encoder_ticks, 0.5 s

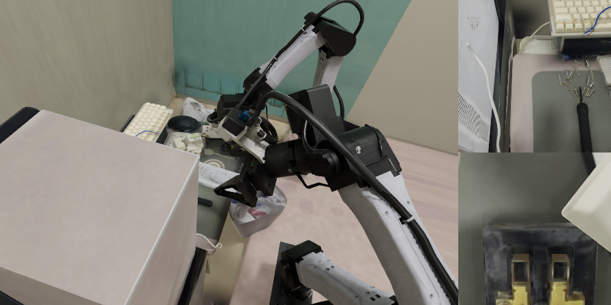R joints 33 92 49 -37 9 38, 260 -135 27, 24 -3 -97, -9 -100 0, 80. L joints -50 42 68 -70 -39 -32, 189 217 316, 84 -2 -54, -2 -100 1, 92. Camera 99 542 722, 18 -66 -73, -96 -28 1
2424,3091,2607,1628,2154,2478,80,1484,2531,2821,1256,1609,1687,92

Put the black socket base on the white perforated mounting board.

2412,3108,2593,1654,2148,2465,79,1484,2531,2821,1256,1609,1687,92
